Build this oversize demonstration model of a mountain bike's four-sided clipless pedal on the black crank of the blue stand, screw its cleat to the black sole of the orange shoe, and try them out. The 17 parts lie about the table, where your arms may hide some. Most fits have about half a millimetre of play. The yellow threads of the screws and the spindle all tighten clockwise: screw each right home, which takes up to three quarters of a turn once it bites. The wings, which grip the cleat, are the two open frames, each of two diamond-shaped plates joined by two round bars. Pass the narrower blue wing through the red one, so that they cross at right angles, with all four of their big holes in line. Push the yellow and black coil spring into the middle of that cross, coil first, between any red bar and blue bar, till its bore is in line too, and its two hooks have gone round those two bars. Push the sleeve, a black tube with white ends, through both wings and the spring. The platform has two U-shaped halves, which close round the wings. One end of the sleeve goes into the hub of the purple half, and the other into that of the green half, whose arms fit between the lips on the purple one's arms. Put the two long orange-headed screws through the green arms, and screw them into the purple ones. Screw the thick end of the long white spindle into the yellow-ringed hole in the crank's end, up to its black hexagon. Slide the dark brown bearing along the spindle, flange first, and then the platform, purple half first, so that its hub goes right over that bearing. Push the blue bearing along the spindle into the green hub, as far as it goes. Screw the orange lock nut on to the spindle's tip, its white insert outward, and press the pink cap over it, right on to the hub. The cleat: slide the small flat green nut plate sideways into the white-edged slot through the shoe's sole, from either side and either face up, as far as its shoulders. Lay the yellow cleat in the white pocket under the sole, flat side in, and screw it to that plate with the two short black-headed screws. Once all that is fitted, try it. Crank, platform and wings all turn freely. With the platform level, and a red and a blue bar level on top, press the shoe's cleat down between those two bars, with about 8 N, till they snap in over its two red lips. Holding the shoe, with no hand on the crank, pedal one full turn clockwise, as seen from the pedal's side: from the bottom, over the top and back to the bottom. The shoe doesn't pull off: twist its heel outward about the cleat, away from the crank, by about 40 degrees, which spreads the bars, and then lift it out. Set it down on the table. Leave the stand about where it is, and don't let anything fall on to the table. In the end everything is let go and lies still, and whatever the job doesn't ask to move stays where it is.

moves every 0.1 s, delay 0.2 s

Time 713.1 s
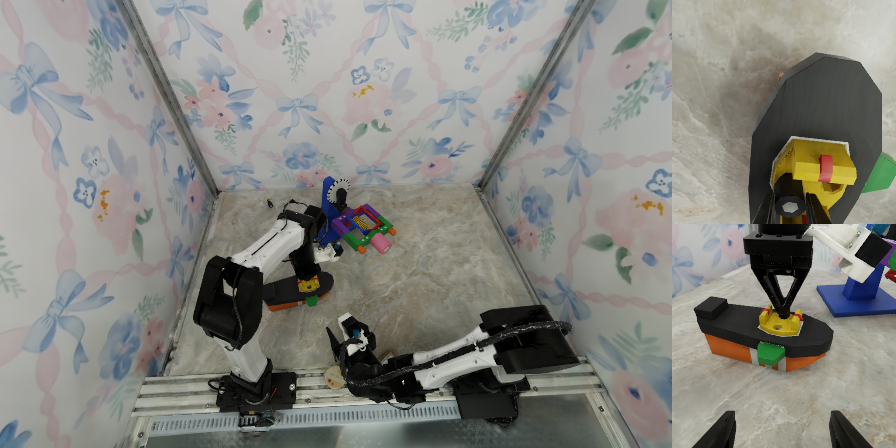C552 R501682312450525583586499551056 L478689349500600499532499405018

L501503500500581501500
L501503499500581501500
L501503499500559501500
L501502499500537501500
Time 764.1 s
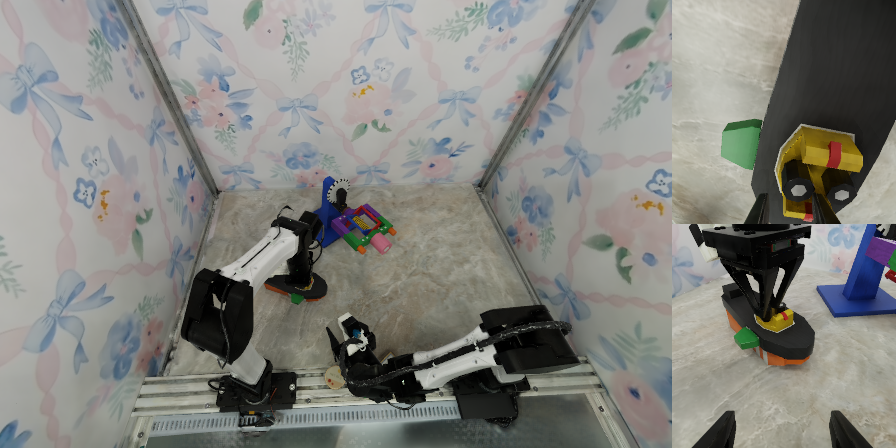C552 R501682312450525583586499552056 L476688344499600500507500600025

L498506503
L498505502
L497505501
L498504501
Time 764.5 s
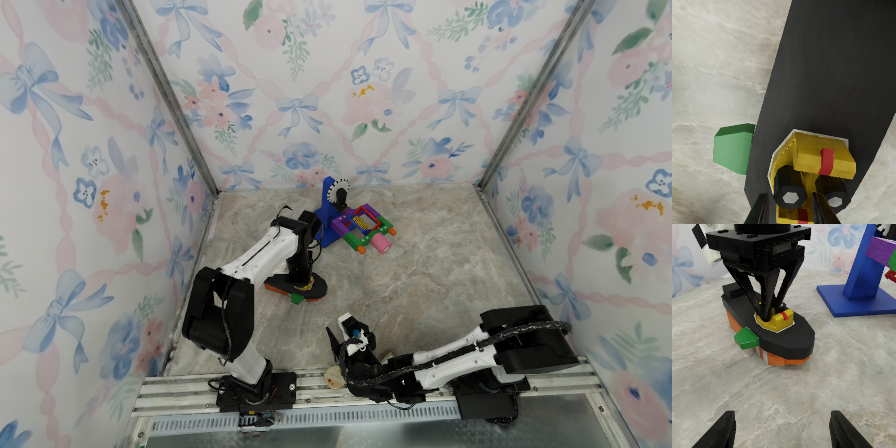C552 R501682312450525583586499552056 L475689345499600500507500600025

L498503501
L499502501
L499501501
hold
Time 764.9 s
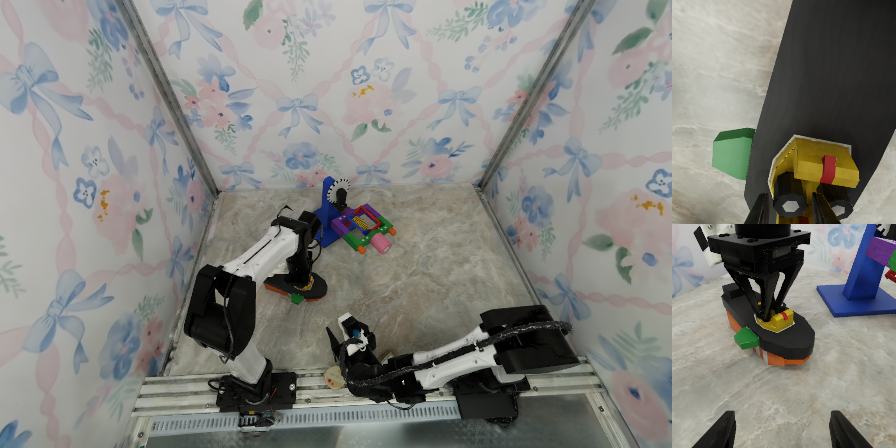C552 R501682312450525583586499552056 L475690345499600499507501600025

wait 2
L499500501501500500495
L499500501501500500495
L499500500500500500495
L500500499500500500495
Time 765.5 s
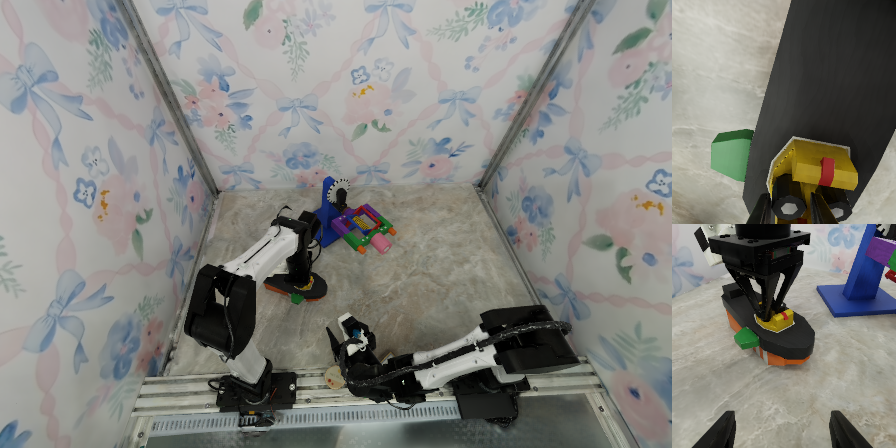C552 R501682312450525583586499552056 L475690345499600499507501600022

L500500499500500500495
L500500499500500500495
L500501499500500500495
L500500499500500500495
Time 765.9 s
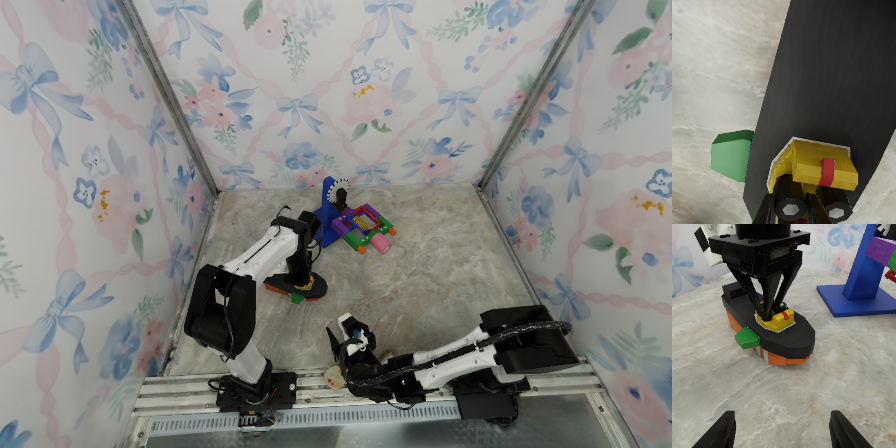C552 R501682312450525583586499552056 L475690345499600499507501600018

L500501499500500500508
L500501499
hold
hold
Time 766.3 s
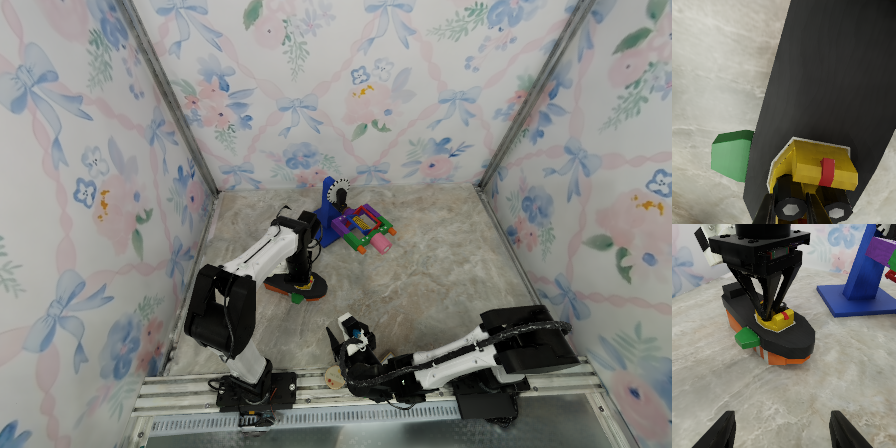C552 R501682312450525583586499552056 L475690345499600499507501600018

L500501499500521500500
L500501499500542501500
L500501500500559501500
L500501500500569501500
L500501500500574501500
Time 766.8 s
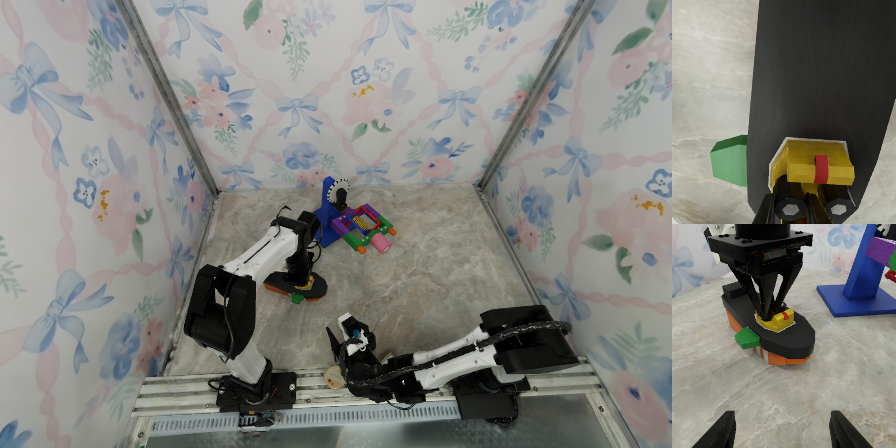C552 R501682312450525583586499552056 L475690345499600499527501596018

L500501500500576501500
L500501501500577501500
L500501501500577501500
L500501501500578500500
